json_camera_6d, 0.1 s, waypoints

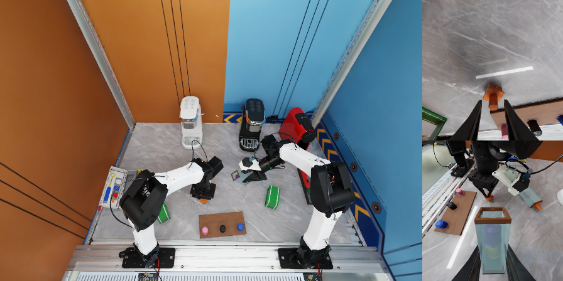R 147 167 850, -76 54 35, -25 -74 62, 36. L -34 264 870, 1 65 76, 98 15 -14, 37. Camera 877, 0 -64 -76
{"right": {"position": [0.147, 0.167, 0.850], "rotation": [-0.594, -0.387, -0.705, -0.250, -0.745, 0.619], "gripper": 0.036}, "left": {"position": [-0.034, 0.264, 0.870], "rotation": [0.207, -0.744, 0.635, 0.978, 0.153, -0.139], "gripper": 0.037}}

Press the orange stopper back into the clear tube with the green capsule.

{"right": {"position": [0.147, 0.167, 0.850], "rotation": [-0.595, -0.392, -0.701, -0.247, -0.741, 0.624], "gripper": 0.000}, "left": {"position": [-0.035, 0.268, 0.874], "rotation": [0.218, -0.749, 0.626, 0.976, 0.157, -0.151], "gripper": 0.037}}
